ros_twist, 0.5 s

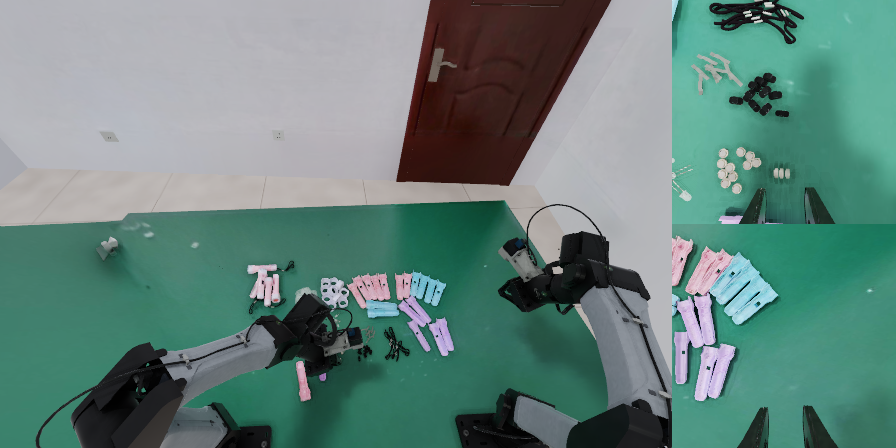R 251 -353 182, 48 18 -86, 34 -94 -1, 23. L 162 58 47, 4 -55 -84, -99 -10 2, 26. Camera -93 70 807, 68 -3 -73, -5 -100 0

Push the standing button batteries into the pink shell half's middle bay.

right_twist: {linear: {x: 0.001, y: 0.000, z: 0.000}, angular: {x: 0.00, y: 0.00, z: 0.00}}
right_gripper: {position: 0.024}
left_twist: {linear: {x: 0.000, y: 0.000, z: 0.000}, angular: {x: 0.00, y: 0.00, z: 0.00}}
left_gripper: {position: 0.025}
